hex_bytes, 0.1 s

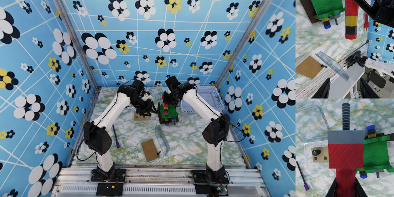R 125 692 537, -26 91 33, 96 29 -4, 26. L 29 637 411, 69 71 -11, 71 -70 -9, 45. Camera 896, 0 77 64, 100 0 0

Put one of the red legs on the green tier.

7EF8218687A17DD798FFF7FF8047FC7F77FF80A84F
